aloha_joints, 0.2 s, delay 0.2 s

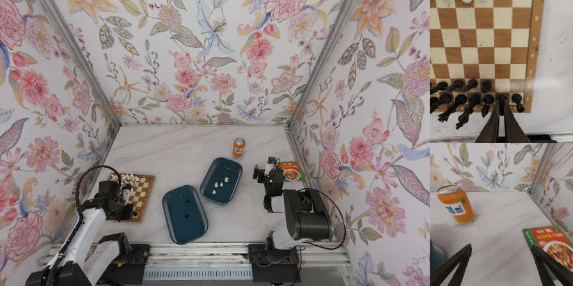R joints -2 89 16 53 4 -1, 369 -328 89, 94 -10 -34, -9 -99 3, 95. L joints 11 51 26 -51 4 15, 157 325 42, 24 -1 -97, -7 -100 0, 9. Camera -120 -60 882, 63 -1 -77, 0 -100 1
[0.195, 0.891, 0.447, -0.891, 0.062, 0.261, 0.09, -0.035, 1.545, 0.273, 0.919, 0.067, -0.009, 1.00]

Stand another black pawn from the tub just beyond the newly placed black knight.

[0.193, 0.893, 0.451, -0.901, 0.062, 0.259, 0.25, -0.035, 1.545, 0.273, 0.919, 0.067, -0.009, 1.00]
